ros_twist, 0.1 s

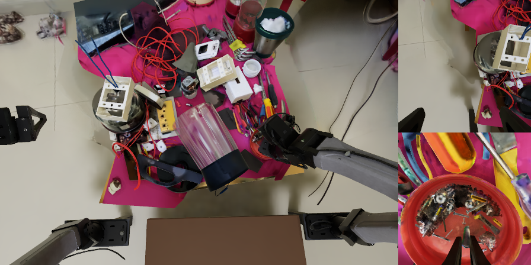R 263 -192 23, 24 -1 -97, -43 -90 -9, 11. L 276 442 315, 50 3 -87, 2 -100 -2, 92. Camera 113 63 730, 29 -2 -96, -3 -100 1

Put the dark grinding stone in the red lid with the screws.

right_twist: {linear: {x: 0.000, y: 0.000, z: 0.000}, angular: {x: 0.00, y: 0.00, z: 0.00}}
right_gripper: {position: 0.005}
left_twist: {linear: {x: 0.000, y: 0.000, z: 0.000}, angular: {x: 0.00, y: 0.00, z: 0.00}}
left_gripper: {position: 0.092}
